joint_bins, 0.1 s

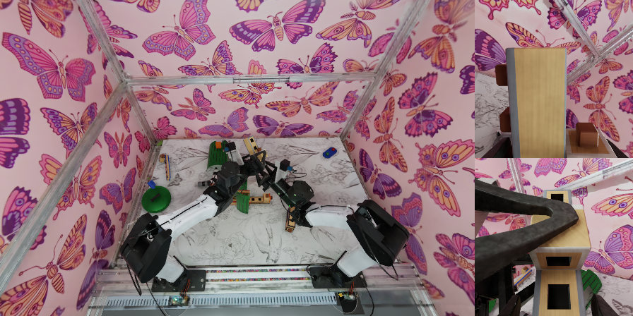R joints 39 92 36 68 -1 13, 355 -20 258, 76 63 20, 66 -72 -22, 57. L joints -41 87 56 29 -5 -47, 379 -5 296, 81 -59 -3, -38 -56 74, 74. Camera -105 73 888, 62 0 -78, -2 -100 -1

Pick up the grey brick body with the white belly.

128 128 128 128 128 128 155 128 128 128 128 128 128 89
